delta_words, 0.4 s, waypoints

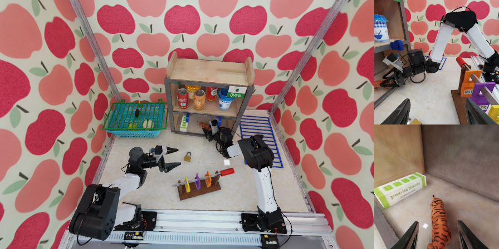R 135 819 624, -53 17 83, 84 -1 54, 52. L -48 673 335, 98 1 19, 19 3 -98, 69. Camera 867, 0 78 62, 100 0 0

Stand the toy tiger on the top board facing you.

R right 1 down 10 near 1 tipnear 2 close 1 L left 3 up 1 near 18 tipnear 1 cw 3 open 1
